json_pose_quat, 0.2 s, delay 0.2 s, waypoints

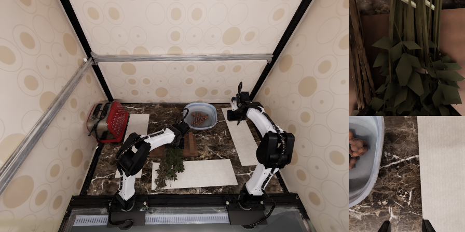R 460 -314 166, 45 0 -89, -1 -100 0, 34. L 320 57 58, 27 -1 -96, -6 -100 -1, 70. Camera -127 67 896, 64 -1 -77, -1 -100 0
{"right": {"position": [0.460, -0.314, 0.166], "rotation": [0.001, 0.973, -0.003, 0.232], "gripper": 0.034}, "left": {"position": [0.320, 0.057, 0.058], "rotation": [0.000, 0.990, -0.031, 0.136], "gripper": 0.070}}

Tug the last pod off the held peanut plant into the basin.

{"right": {"position": [0.461, -0.313, 0.167], "rotation": [-0.005, 0.972, -0.006, 0.235]}, "left": {"position": [0.318, 0.059, 0.058], "rotation": [-0.002, 0.990, -0.027, 0.135], "gripper": 0.087}}
